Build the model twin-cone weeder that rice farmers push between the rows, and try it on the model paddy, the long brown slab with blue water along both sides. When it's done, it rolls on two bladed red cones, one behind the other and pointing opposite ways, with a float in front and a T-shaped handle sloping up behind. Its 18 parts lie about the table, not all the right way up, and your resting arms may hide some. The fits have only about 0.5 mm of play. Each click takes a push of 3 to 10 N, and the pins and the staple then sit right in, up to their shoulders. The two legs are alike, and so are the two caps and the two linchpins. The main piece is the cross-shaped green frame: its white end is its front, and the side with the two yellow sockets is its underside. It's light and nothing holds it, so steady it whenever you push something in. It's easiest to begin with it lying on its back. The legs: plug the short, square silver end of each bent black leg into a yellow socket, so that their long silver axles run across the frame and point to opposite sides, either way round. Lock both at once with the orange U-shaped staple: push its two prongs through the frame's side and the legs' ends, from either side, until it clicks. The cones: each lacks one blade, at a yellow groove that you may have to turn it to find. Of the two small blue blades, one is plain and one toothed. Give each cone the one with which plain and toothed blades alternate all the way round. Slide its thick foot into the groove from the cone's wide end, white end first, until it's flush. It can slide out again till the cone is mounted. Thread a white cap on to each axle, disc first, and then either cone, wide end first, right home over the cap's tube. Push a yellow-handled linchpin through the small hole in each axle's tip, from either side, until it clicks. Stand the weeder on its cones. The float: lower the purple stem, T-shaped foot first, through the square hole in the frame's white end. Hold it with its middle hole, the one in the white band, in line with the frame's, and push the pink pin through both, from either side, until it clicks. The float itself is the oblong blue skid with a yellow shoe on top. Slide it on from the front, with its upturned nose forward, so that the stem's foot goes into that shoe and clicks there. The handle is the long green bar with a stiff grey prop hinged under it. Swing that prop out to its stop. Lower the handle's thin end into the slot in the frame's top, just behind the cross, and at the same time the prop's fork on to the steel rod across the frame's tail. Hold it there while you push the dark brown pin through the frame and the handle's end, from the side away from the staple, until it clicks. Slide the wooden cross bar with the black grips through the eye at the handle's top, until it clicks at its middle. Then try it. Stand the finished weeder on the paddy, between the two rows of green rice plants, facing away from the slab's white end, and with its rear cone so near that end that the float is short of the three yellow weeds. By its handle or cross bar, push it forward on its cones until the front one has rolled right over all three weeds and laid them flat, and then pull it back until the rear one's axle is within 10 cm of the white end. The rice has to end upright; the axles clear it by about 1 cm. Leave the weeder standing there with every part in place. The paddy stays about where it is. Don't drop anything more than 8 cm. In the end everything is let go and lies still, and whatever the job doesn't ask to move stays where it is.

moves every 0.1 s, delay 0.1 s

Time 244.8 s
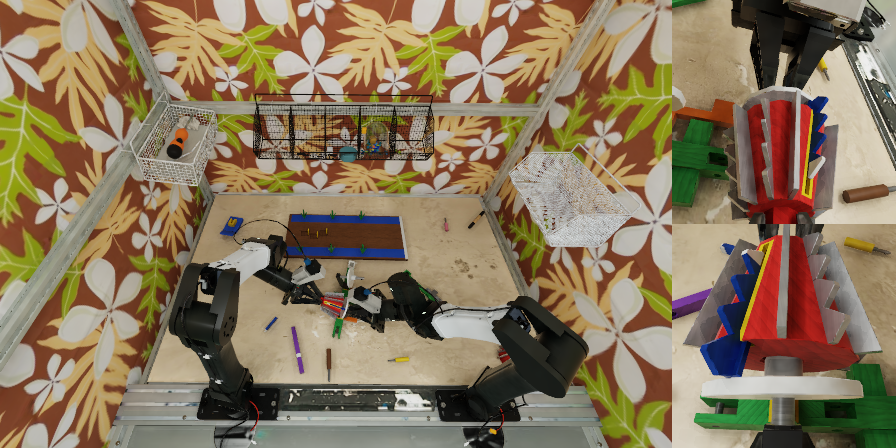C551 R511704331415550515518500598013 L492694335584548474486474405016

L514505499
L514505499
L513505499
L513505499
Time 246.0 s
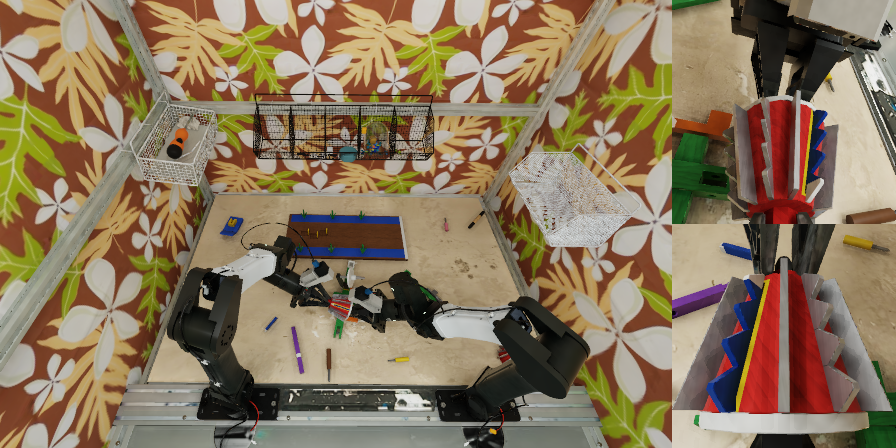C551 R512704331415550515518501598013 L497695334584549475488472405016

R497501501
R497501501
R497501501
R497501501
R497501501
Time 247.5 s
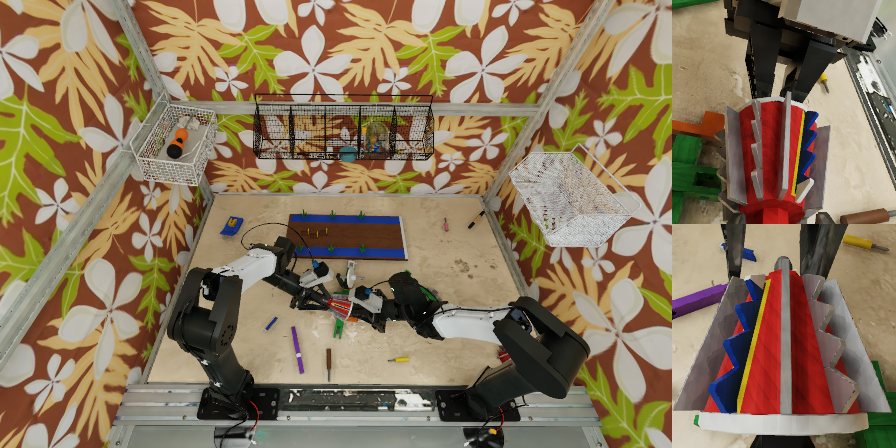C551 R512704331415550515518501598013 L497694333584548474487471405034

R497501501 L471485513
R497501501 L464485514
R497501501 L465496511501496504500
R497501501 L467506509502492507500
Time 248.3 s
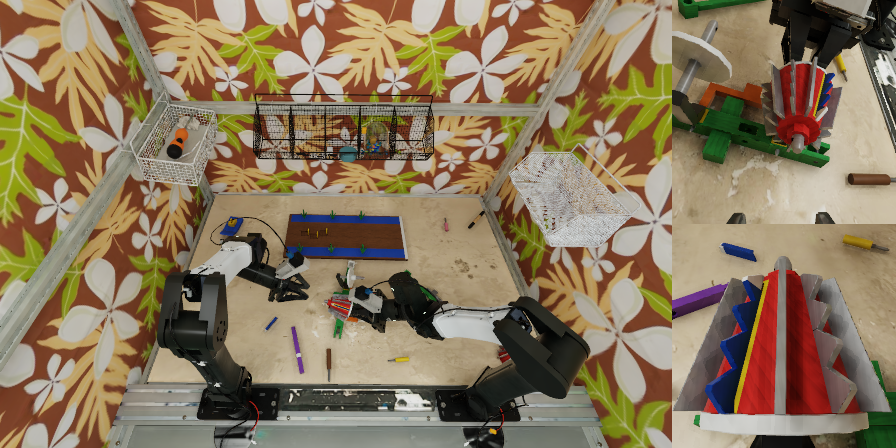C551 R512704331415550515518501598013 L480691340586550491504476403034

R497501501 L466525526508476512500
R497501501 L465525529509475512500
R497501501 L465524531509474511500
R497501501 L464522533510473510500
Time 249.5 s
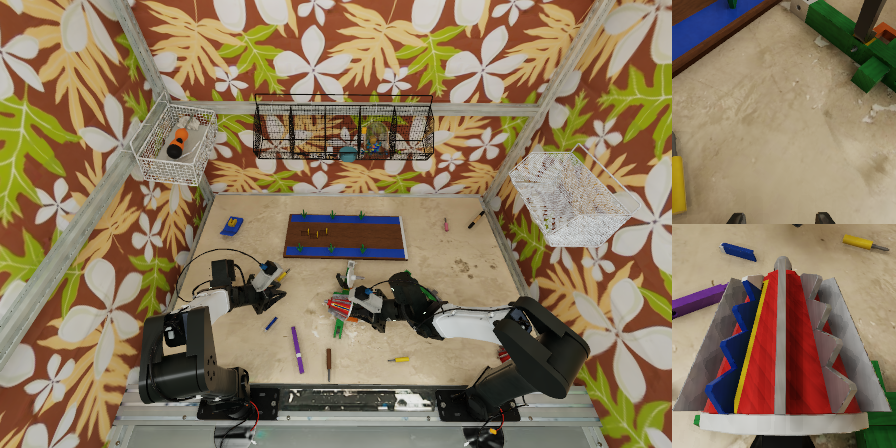C551 R512704331415550515518501598013 L459707350569556546561490421034

R497501501 L473502527511481504500
R497501501 L477499525510485505500
R497501501 L478499522508486504500
R497501501 L478500521507487504500
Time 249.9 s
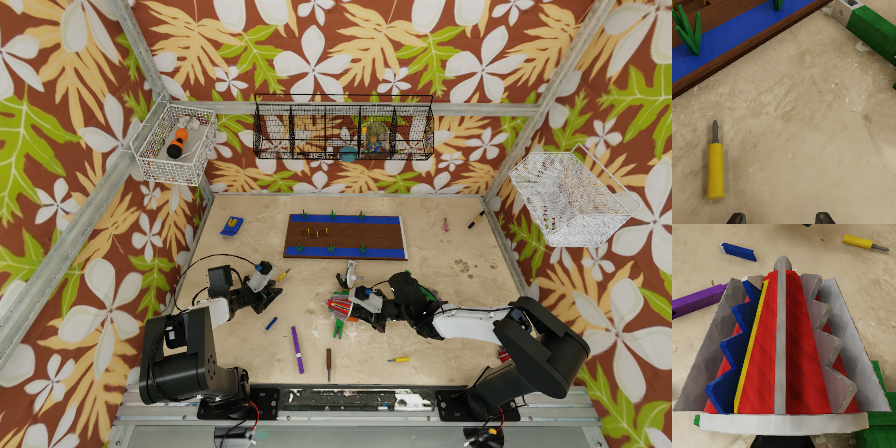C551 R512704331415550515518501598013 L456707354564552557569494428034

R497501501 L478503518507486503500
R497500501 L478505517506486503500
R497501501 L478505517506486503500
R497501501 L479501517506487504500
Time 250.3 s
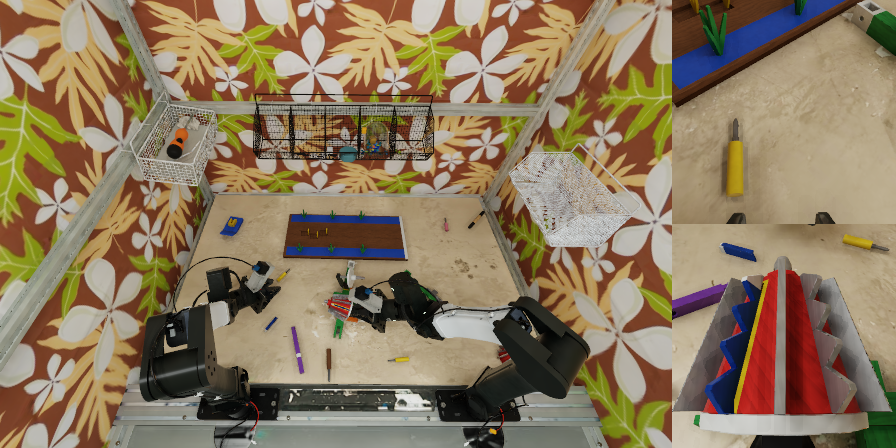C551 R512704331415550515518501598013 L454709355561551561573495432034

R497501501 L482499516506489504500
R497501501 L484498514505491504500
R497501501 L485499513504492504500
R497501501 L485500511503492504500
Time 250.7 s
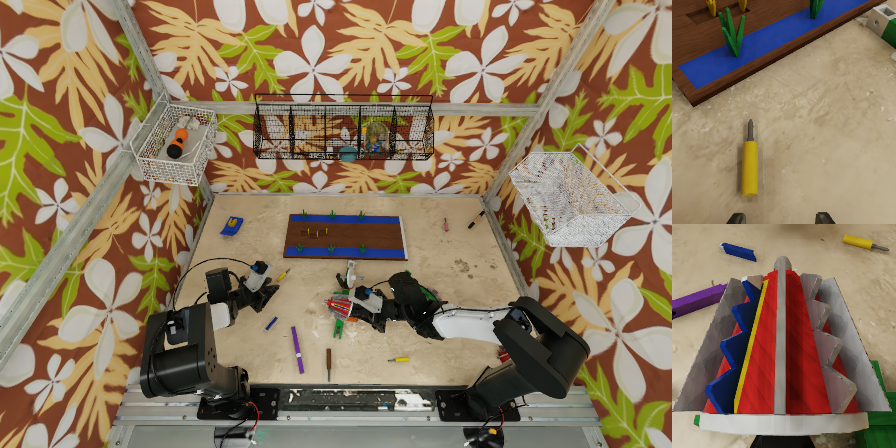C551 R512704331415550515518501598013 L453709356559549564575496434034

R497501501 L485500511503492504500
R497501501 L485500511503492504500
R497501501 L485500511503492504500
R497501501 L485500511503492504500
R497501501 L486500511503492504500
R497501501 L488500509503494503500
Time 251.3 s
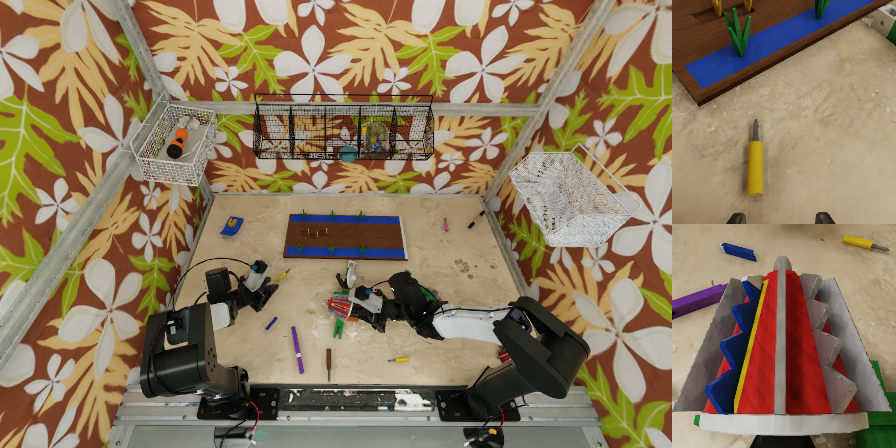C551 R512704331415550515518501598013 L451709358556550566577498436034

R497501501 L491500507503496503500
R497501501 L493500505502497502500
R497501501 L495500504502497502500
R497501501 L495500504502498502500
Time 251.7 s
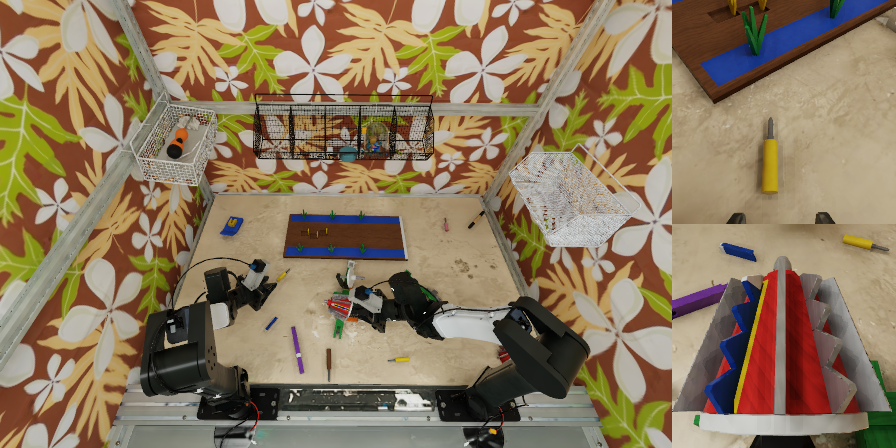C551 R512704331415550515518501598013 L450709358555550567578498438034

R497500501 L495499504502498502500
R497501501 L495499504502498502500
R497501501 L495499504502498502500
R497501501 L495499504502498502500
R497501501 L495499504502498502500
R497501501 L495499504502498502500
R497501501 L496499504502498502500
R497501501 L498499503
R497501501 L499500502
R497501501
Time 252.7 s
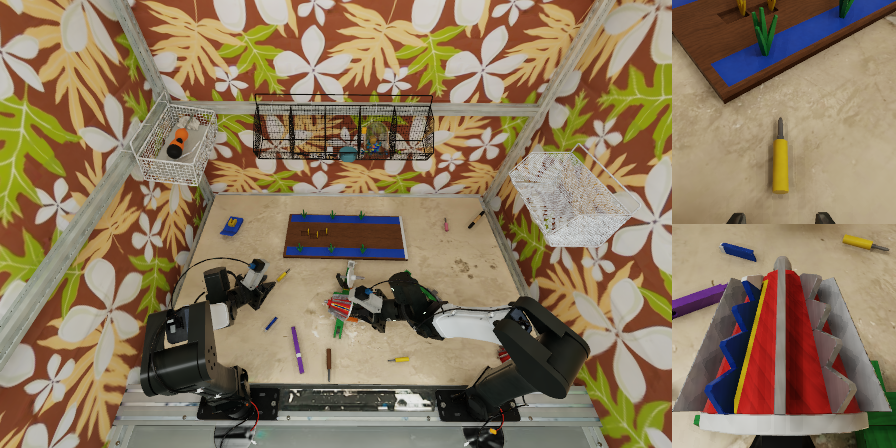C551 R512704331415550515518501598013 L449709359553550569579501439034

R497501501
R497501501
R497501501
R497501501 L502502501
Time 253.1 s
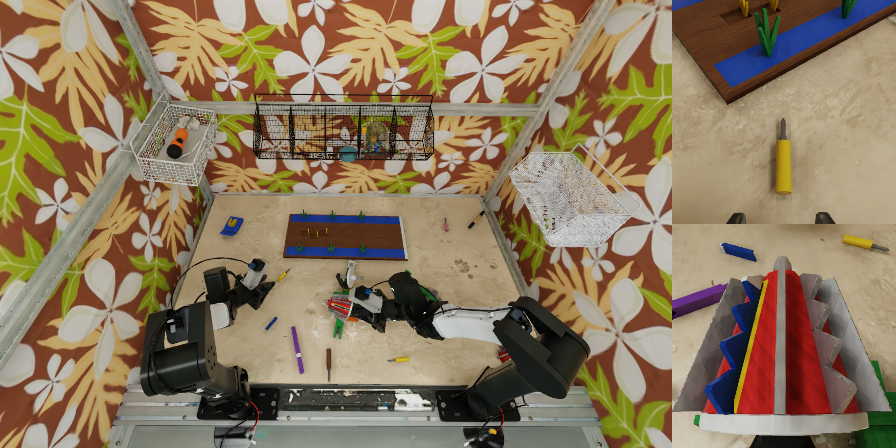C551 R512704331415550515518501598013 L449709359552550569579501439034

R497501501 L504504503
R497501501 L505505505
R497500501 L505505505
R497501501 L505504506
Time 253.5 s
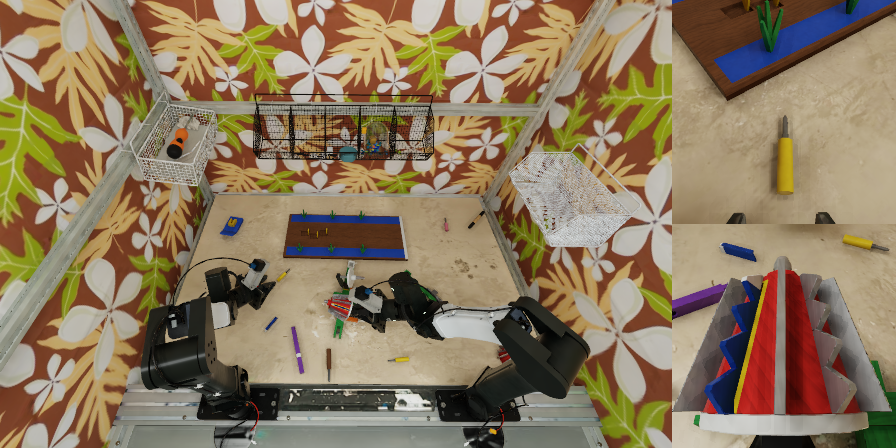C551 R512704331415550515518501598013 L450711360552551569580500440034

R497501501 L505503507
R497501501 L506503507
R497501501 L506502507
R497501501 L505502508
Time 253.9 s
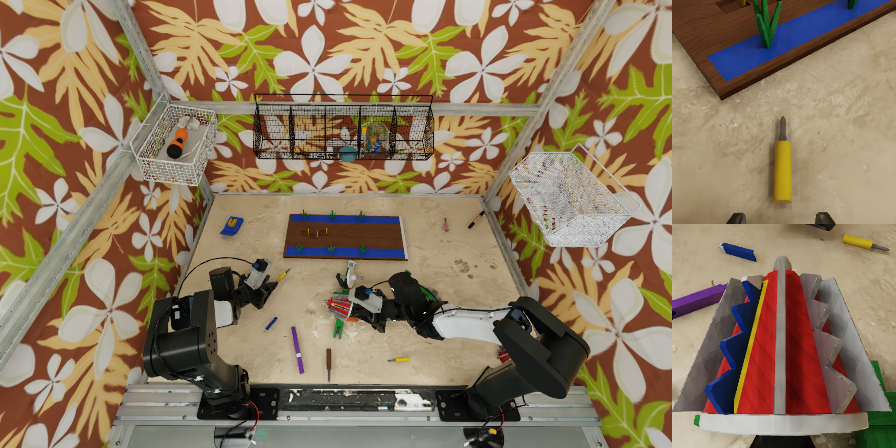C551 R512704331415550515518501598013 L451713361552551568580500439034

R497501501 L505502509
R497501501 L505502509
R497501501 L505500509
R497501501 L505499510
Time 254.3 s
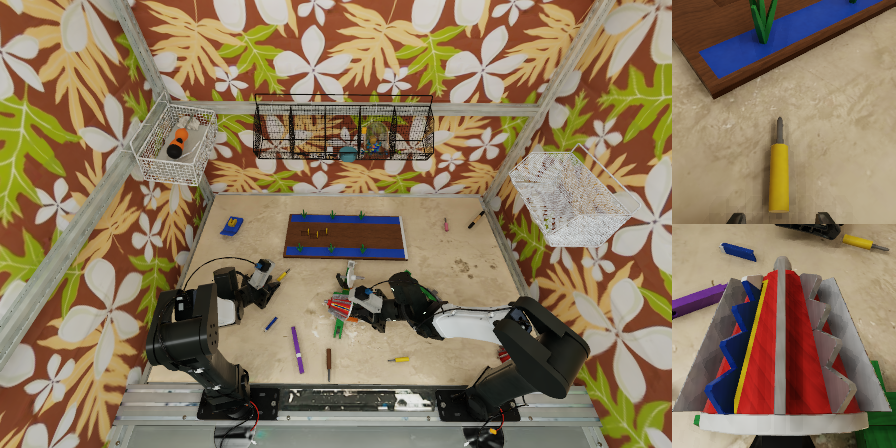C551 R512704331415550515518501598013 L452716362552551568580499440034

R497501501 L505499511
R497501501 L505500512
R497501501 L504499513503501500500
R497501501 L504498514504501500500
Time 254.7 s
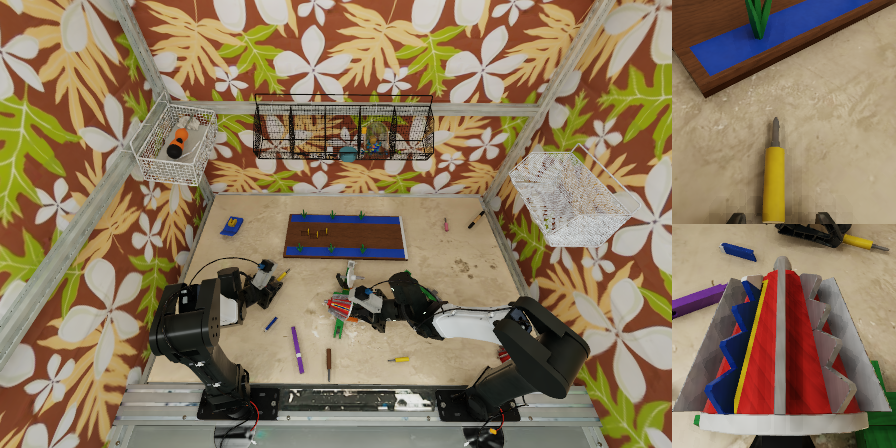C551 R512704331415550515518501598013 L454718363552552567580498439034

R497501501 L503495514504500500500
R497501501 L505497512503500500500
R497501501 L505499512
R497501501 L504499511
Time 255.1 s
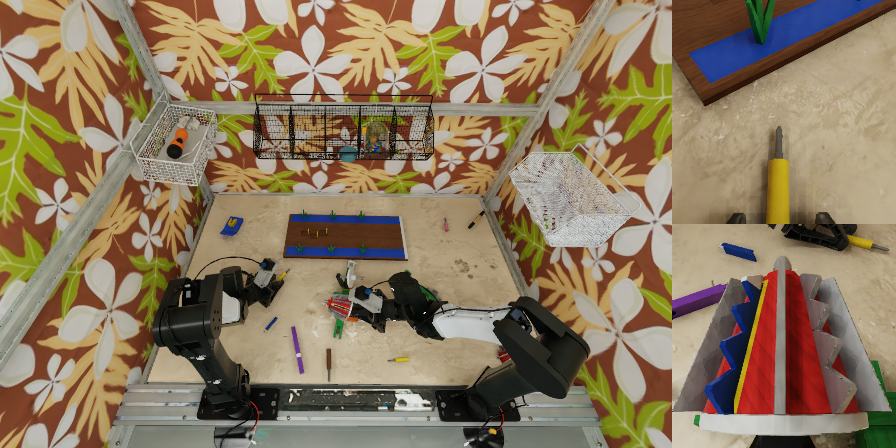C551 R512704331415550515518501598013 L455718365553550569579500439034

R497501501 L503501510
R497501501 L503504508
R497501501 L503506506
R497501501 L502509504
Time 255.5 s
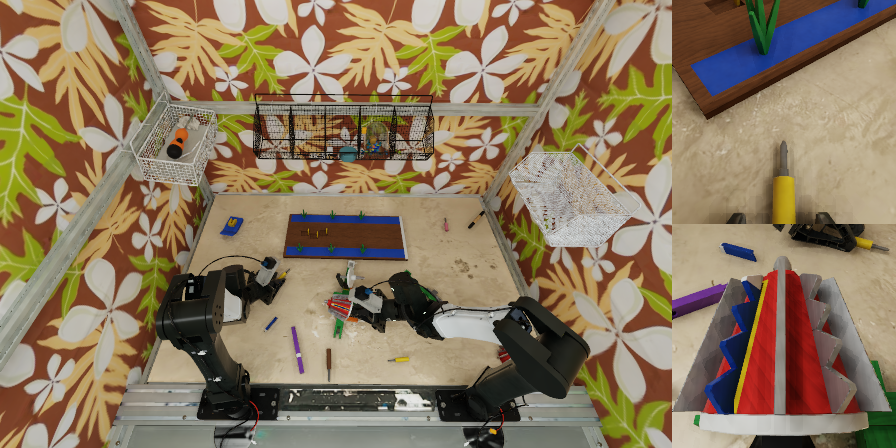C551 R512704331415550515518501598013 L455718368553548570579501439034

R497501501 L500500500500500500500
R497501501 L500500500500500500500
R497501501
R497500501
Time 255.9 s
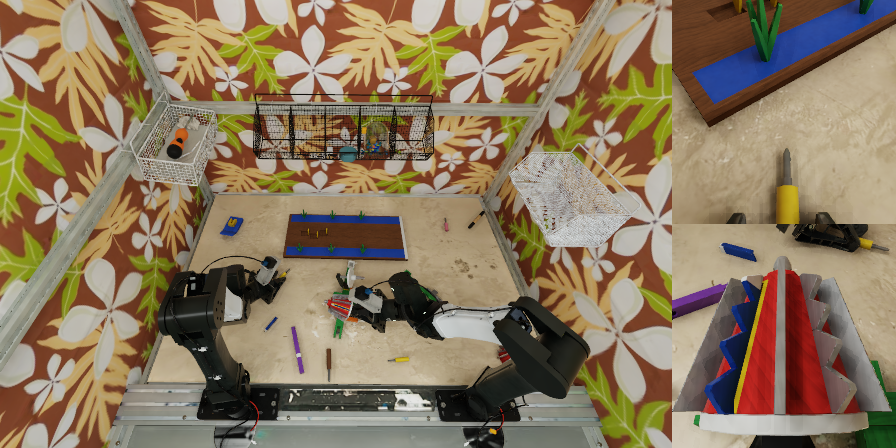C551 R512704331415550515518501598013 L455718368553547570579502439034

R497501501 L501501499499500500465
R497501501 L501501499499500500465
R497501501 L501501499499500500486
R497501501 L500500499499500500491
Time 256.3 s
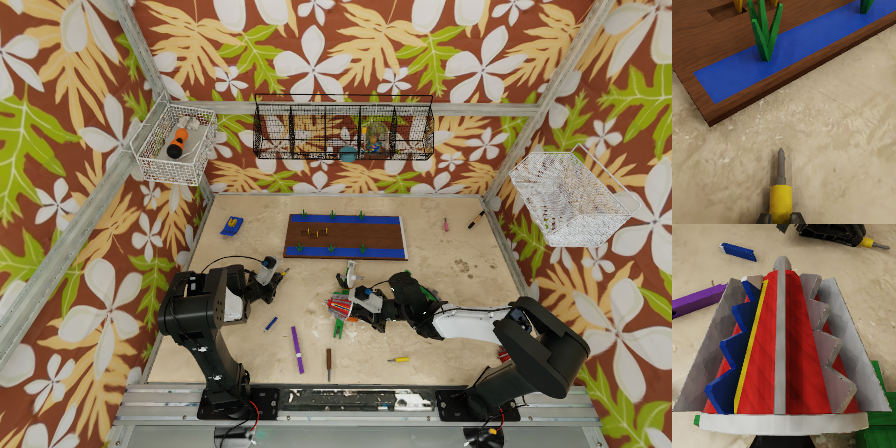C551 R512704331415550515518501598013 L455718368553547571579502439010

R497500501 L500500499499500500491
R497501501 L500501499499500500491
R497501501
R497501501
R497501501 L501489499
R497501501 L502478498
R497501501 L505461493497499499491
R497501501 L508450488495498499491
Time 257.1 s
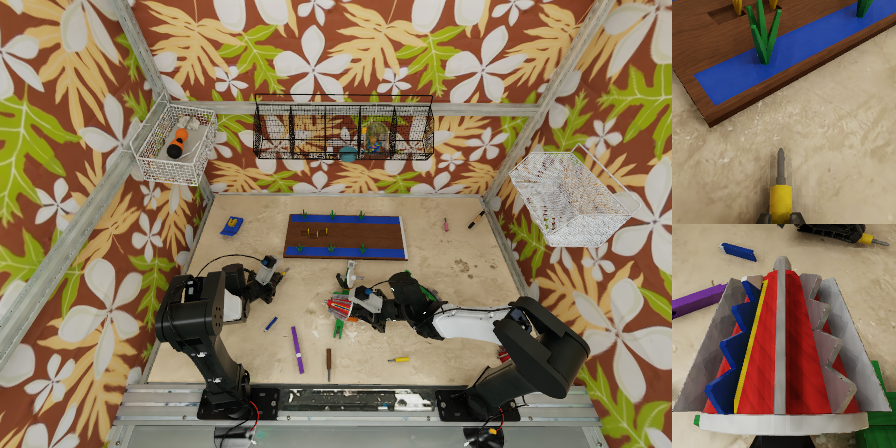C551 R512704331415550515518501598013 L456711367552547571580502440010

R497501501 L516449477489495497491
R497501501 L521454468483492496491
R497501501 L523465460479489495491
R497501501 L521474457477486495491
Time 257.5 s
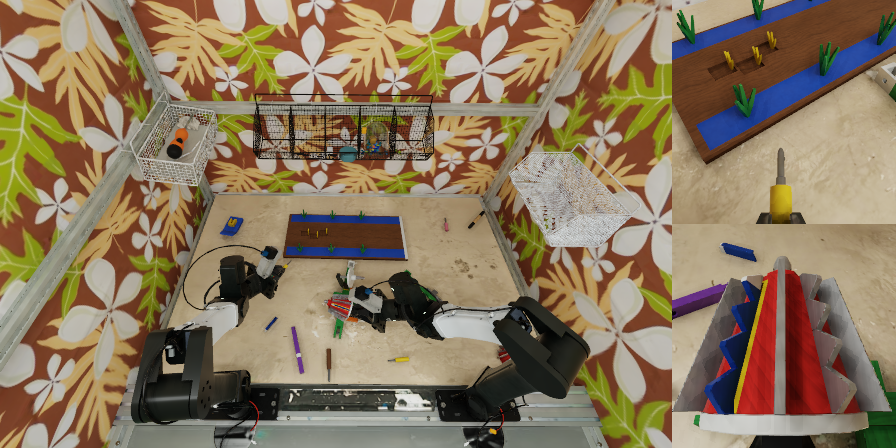C551 R512704331415550515518501598013 L463694360552549570581497442010

R497500501 L518483458479485494491
R497501501 L515487460481483494491
R497501501 L508492472486485496491
R497501501 L507490474490484495491
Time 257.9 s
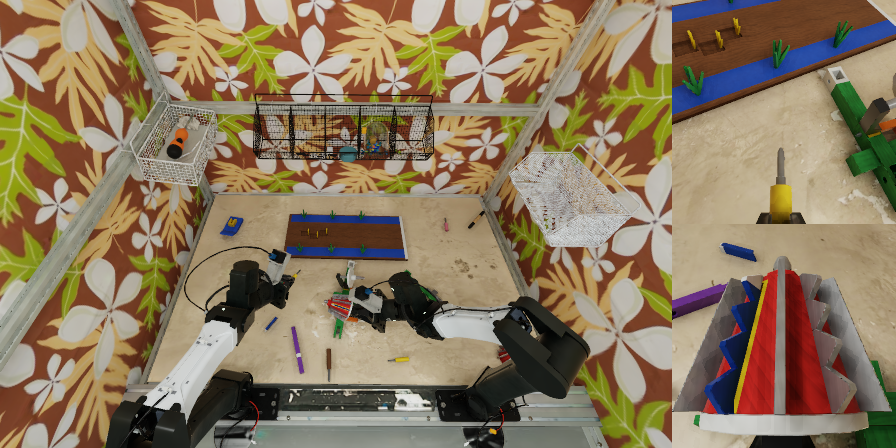C551 R512704331415550515518501598013 L471688346549557566586484451010

R497501501 L509487474492483494491
R497501501 L508486479496486495491
R497500501 L508488478497485493491
R497501501 L508492477498482491491
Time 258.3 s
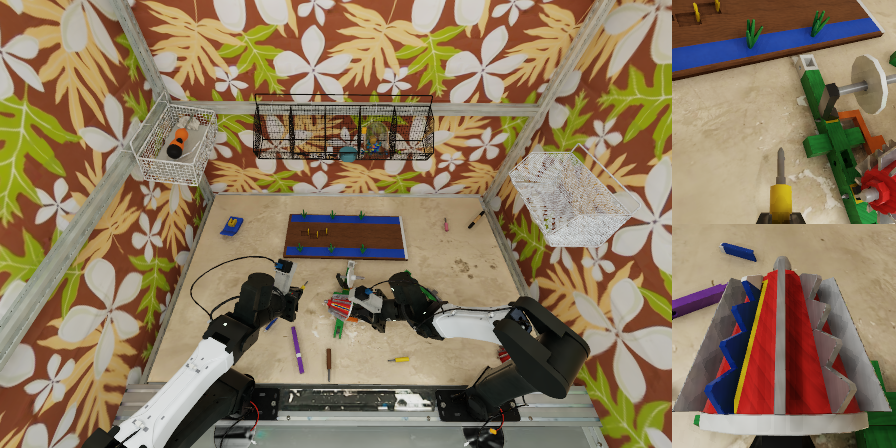C551 R512704331415550515518501598013 L476686338546559567589476460010

R497501501 L506494481499485493491
R497501501 L505499480500484490491
R497500501 L503504480500481489491
R497500501 L504504483500485491490
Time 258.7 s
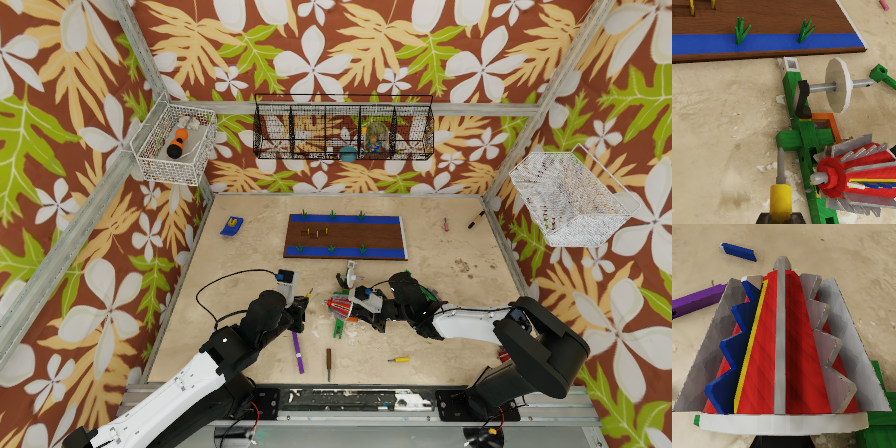C551 R512704331415550515518501598013 L483685328547554570588467466010

R497501501 L504504484501483487490
R497501501 L502504487503480484491
R497501501 L505505486504485485490
R497501501 L503505492504485485490
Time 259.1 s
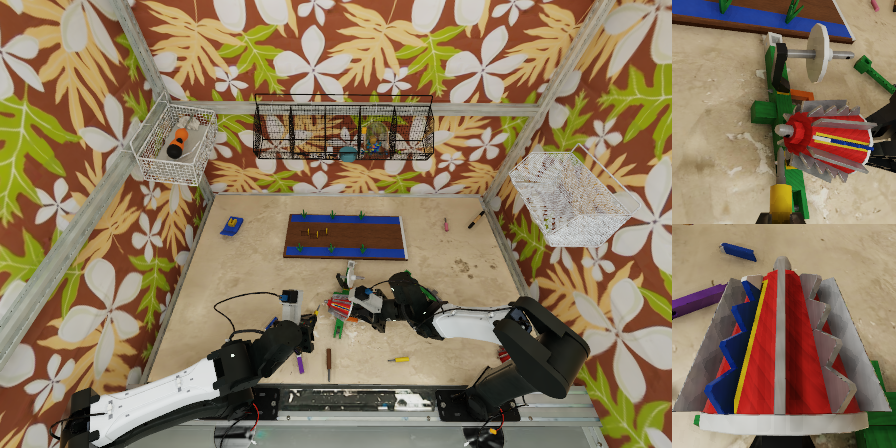C551 R512704331415550515518501598013 L488691318548551572586458472010

R497501501 L500502500505484485490
R497501501 L503504498504487486490
R497501501 L503504498504489487490
R497501501 L502499501504490488490
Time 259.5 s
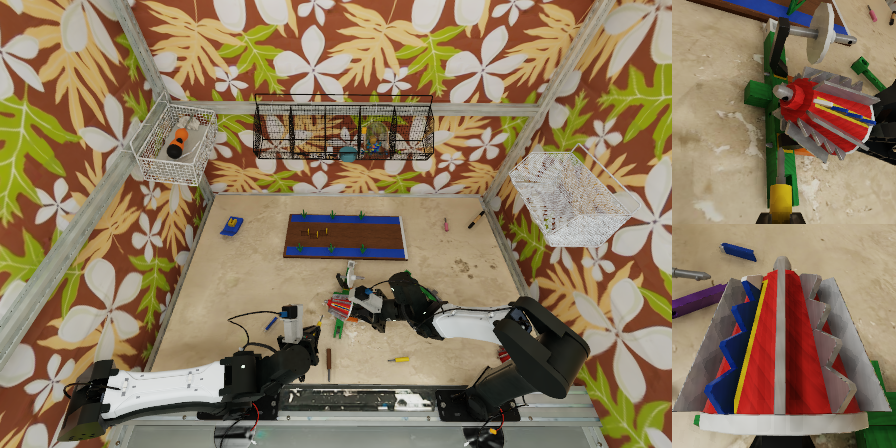C551 R512704331415550515518501598013 L489696316546547576585452478010

R497500501 L502494507504492490491
R497501501 L501491511503494492491
R497501501 L501490513503495494491
R497501501 L501492513503497496491
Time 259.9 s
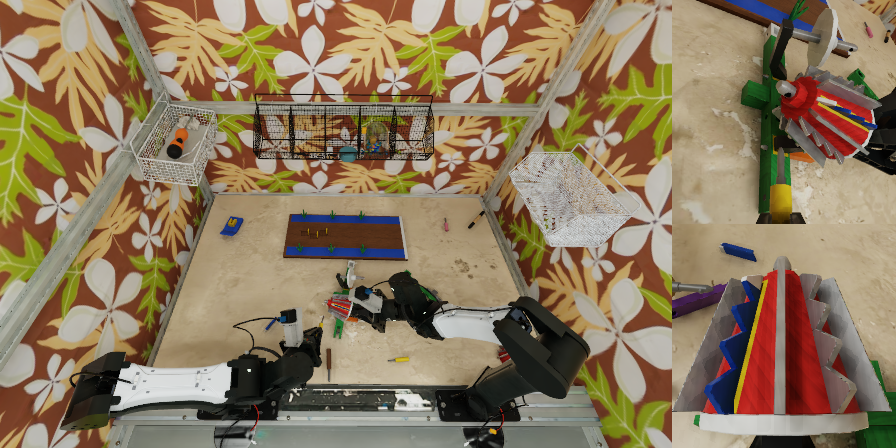C551 R512704331415550515518501598013 L490695317545542579582446482010

R497501501 L503494511
R497500501 L504496509
R497500501 L504495506
R497501501 L503496503
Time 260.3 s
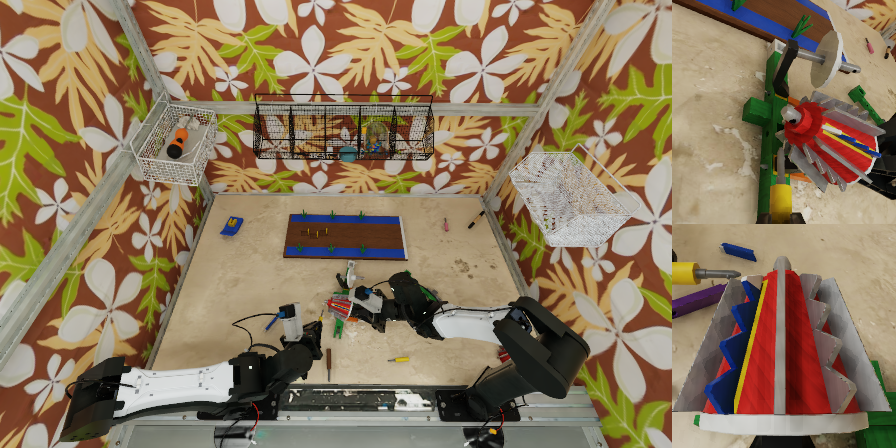C551 R512704331415550515518501598013 L490695320544541580582445483010

R497501501 L502496502
R497501501 L501497501
R497501501 L500497502
R497501501 L500497502
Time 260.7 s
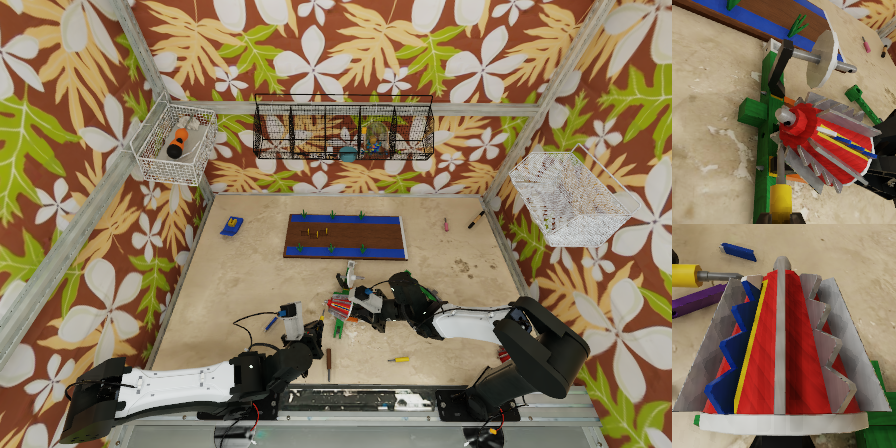C551 R512704331415550515518501598013 L491695320545541580581444483010

R497501501 L500497501
R497501501 L500497501
R497500501 L500497502
R497501501 L500497502
R497501501 L500497501
R497500501 L500497501
R497501501 L499497502
R497501501 L499497502
R497501501 L500497501
R497501501 L499497501
R497500501 L499497502
R497500501 L500497501
R497501501 L500497501
R497501501 L499497502
R497501501 L499497502
R497501501 L500497501
R497501501 L500497501
R497501501 L499497502
R497501501 L499497502
R497500501 L501496504
R497501501 L503495506501499501491
R497501501 L503495506
R498501501 L504493504
R497501501 L505488503503500498491
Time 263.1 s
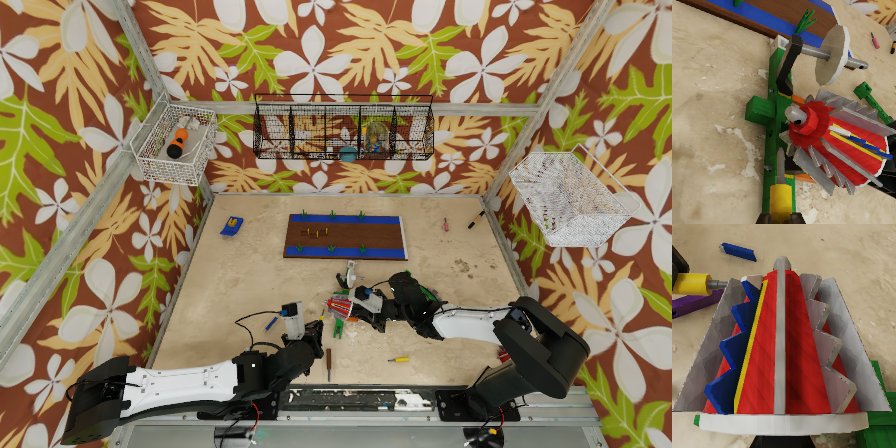C551 R512704331415550515518501598013 L490697321543544579584447484010

R497501501 L505487503503500497490
R497501501 L504487503503500497490
R497501501 L504487503503500498491
R497500501 L503488503
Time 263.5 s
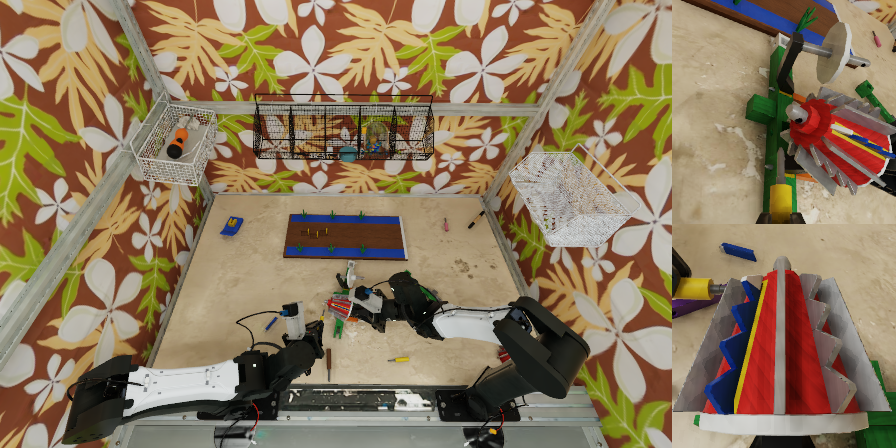C551 R512704331415550515518501598013 L491697321543543579583447484010

R497501501 L503488503
R497501501 L503488503
R497501501 L503488503
R497501501 L503488503
R497501501 L503489503502500498491
R497501501 L503490502
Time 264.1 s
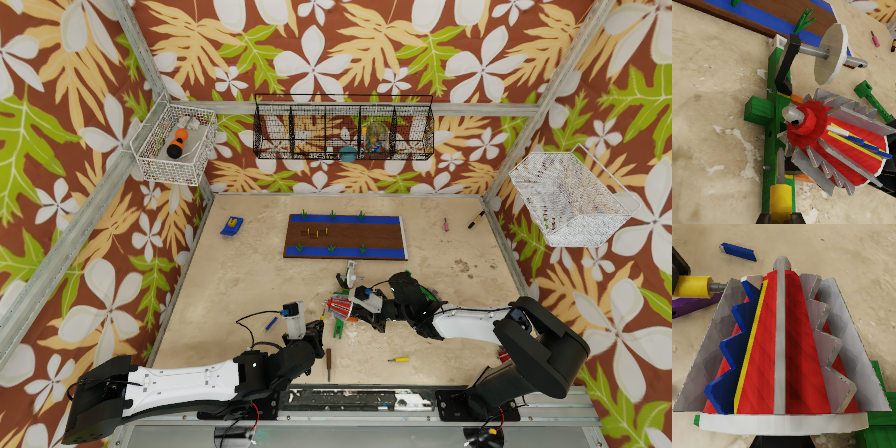C551 R512704331415550515518501598013 L491696321544542580583447483010

R497501501 L501494502
R497501501 L501497501
R497500501 L500498501
R497501501 L501498500
R497500501 L501498500
R497501501 L501498500
R497501501 L501498500
R497501501 L501498500
R497501501 L501498500
R497501501
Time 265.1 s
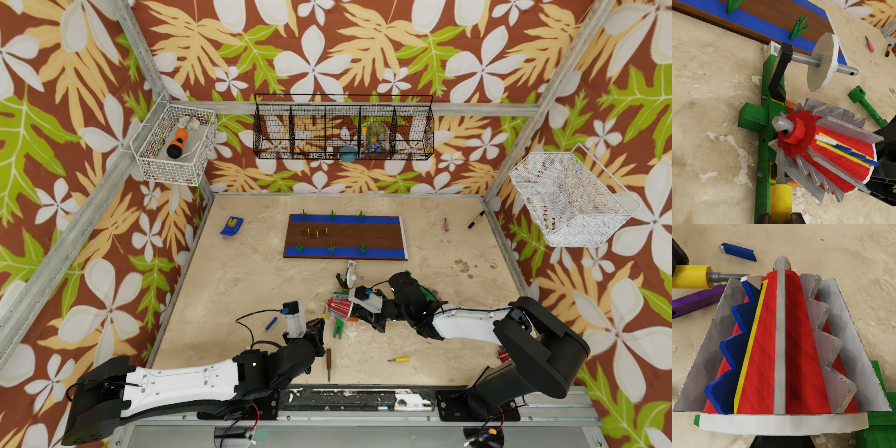C551 R512704331415550515518501598013 L492694322544541580583446482010

R497500501
R497501501
R497501501
R497501501 L500499503
R497500501 L501499506
R497500501 L501498505
R497501501 L502498503
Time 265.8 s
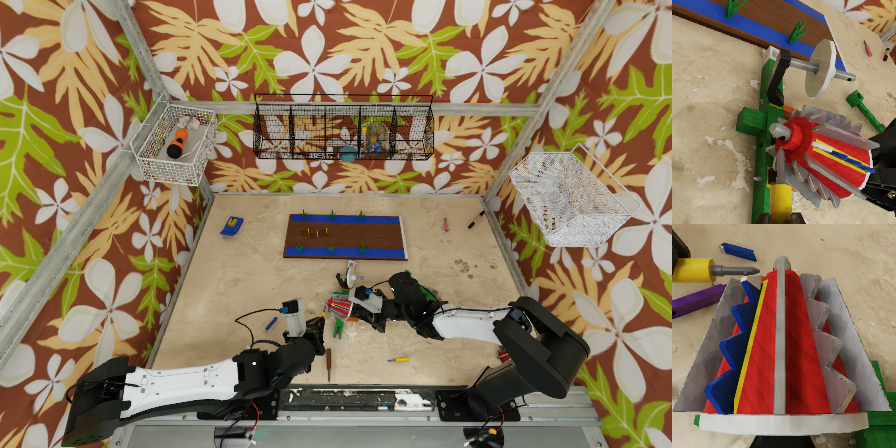C551 R512704331415550515518501598013 L491693323543540581582445484010

R497501501 L503500500
R497501501 L502501500
R497500501 L502501499
R497501501 L502501499
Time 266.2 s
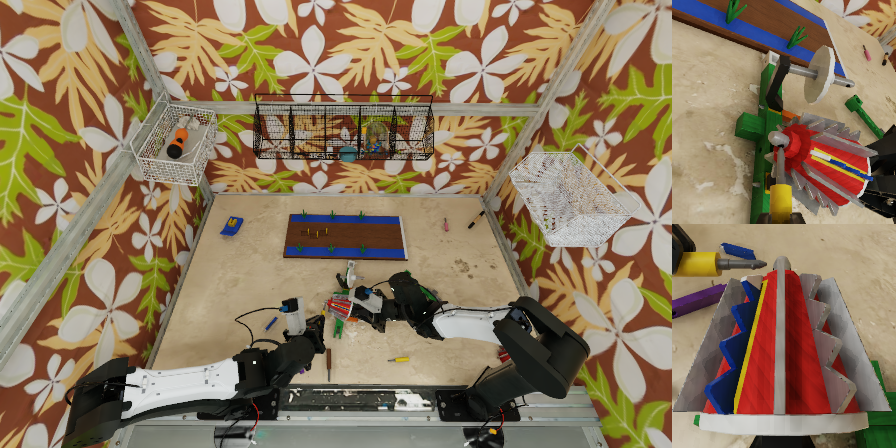C551 R512704331415550515518501598013 L492693323543540581582445483010

R497501501 L502501499
R497501501 L502501499
R497501501 L502501499
R497500501 L502501499
R497501501 L502501499
R497501501 L502501499
R497501501 L502501499
R497501501 L502501499
R497501501
R497501501
R497501501
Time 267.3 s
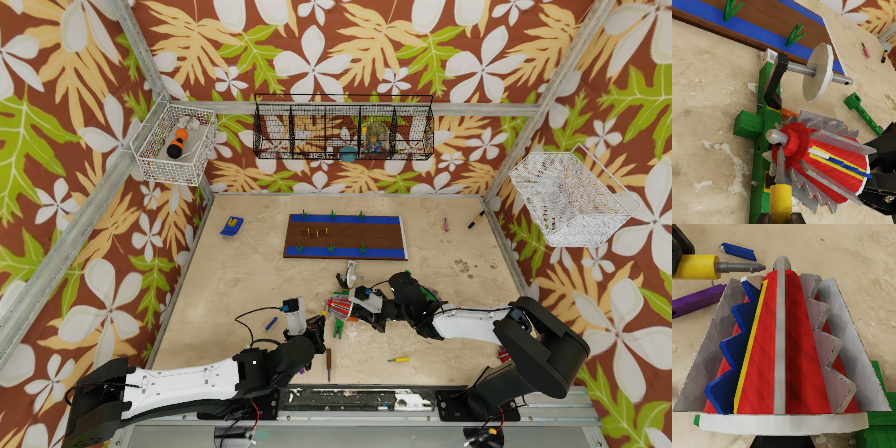C551 R512704331415550515518501598013 L492693323544540580582445482010

R497501501
R497501501
R497501501 L499501500
R497501501 L499502500
R497500501 L499503500
R497500501 L499503500
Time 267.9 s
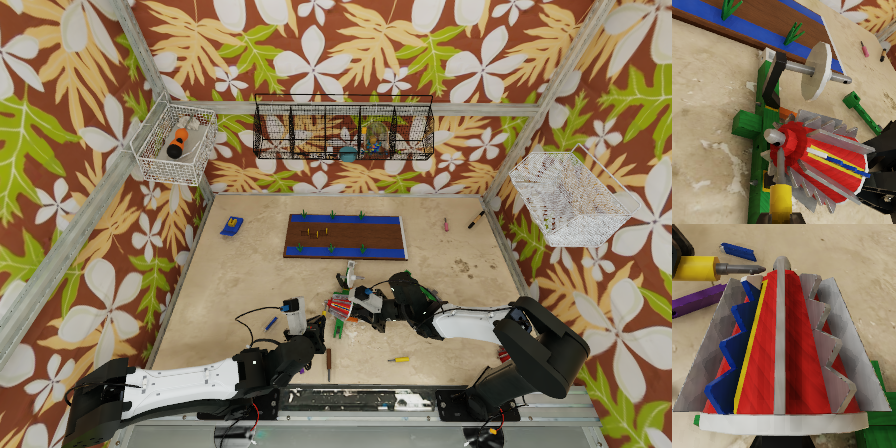C551 R512704331415550515518501598013 L492693323545540580581445482010

R497501501 L498504500
R497501501 L498504500
R497501501 L498504500
R497501501 L498504499
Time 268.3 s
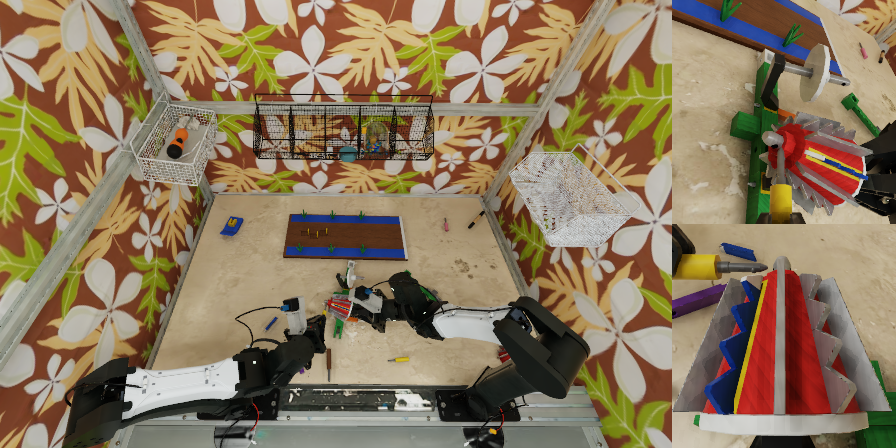C551 R512704331415550515518501598013 L492693323545539580581445482010

R497500501 L498504499
R497501501 L498504499
R497501501 L498505499
R497500501 L498505499
R497501501 L498504499
R497501501 L498504499
R497500501 L498504499
R497501501 L498505499
R497501501 L498504499
R497501501 L498504499
R497501501 L498504499
R497500501 L498504499
R497500501 L498505499
R497501501 L498505499
R497501501 L498504499
R497501501 L498504499
R497501501 L498504499
R497501501 L498505499
R497501501 L498505499
R497500501 L498506499
R497501501 L498506499
R497501501 L498506499
R497501501 L497506499
R497500501 L497506499
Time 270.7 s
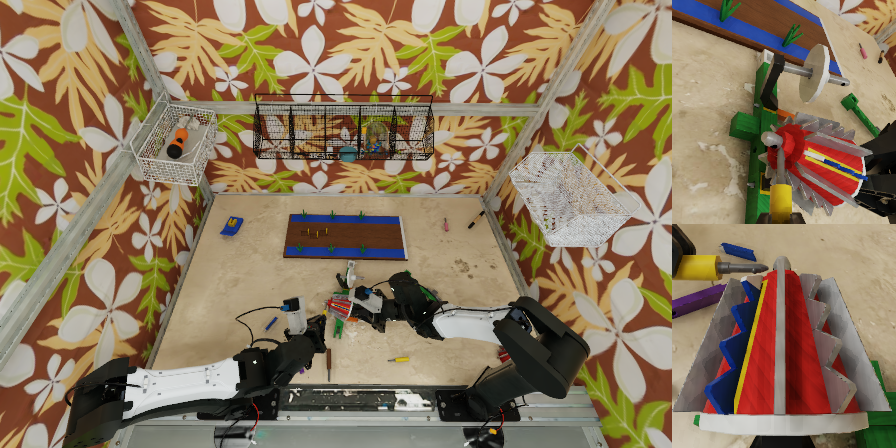C551 R512704331415550515518501598013 L493693323545539580581444482010

R497501501 L497506499
R497501501 L497507499
R497501501 L497507499
R497500501 L497507499
R497501501 L497507499
R497501501 L497507499
R497500501 L497507499
R497501501 L497507499
R497501501 L497507499
R497501501 L497507499
R497501501 L497506499
R497501501 L497506499
R497501501 L497506499
R497501501 L497507499
R497501501 L497506499
R497500501 L498505499
R497500501 L498504499
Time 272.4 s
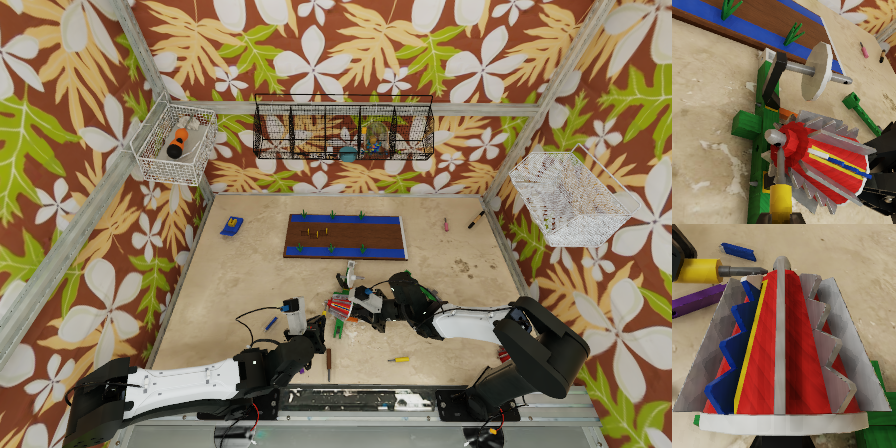C551 R512704331415550515518501598013 L492693323545540580581445482010

R497501501 L498504499
R497501501 L498504499
R497501501 L498504499
R497501501 L498504499
R497501501 L498504499
R497501501 L497506500
R497501501 L497507500
R497501501 L498506500
R497501501 L499503501
